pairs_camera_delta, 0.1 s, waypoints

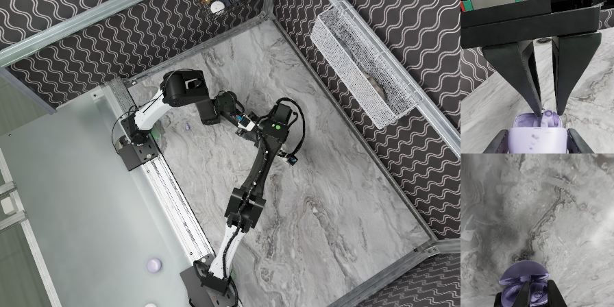R 137 -34 1214, 2 12 99, -67 74 -7, 14. L 121 -61 1235, 79 60 -13, -61 79 4, 49. Camera 1238, 0 -30 -95

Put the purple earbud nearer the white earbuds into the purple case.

R: position x=-4 y=-6 z=+5 rotation rx=+0.2 ry=+0.3 rz=-0.2 grip=-4 | L: position x=+1 y=-1 z=+0 rotation rx=+0.1 ry=-0.3 rz=-0.8 grip=-43
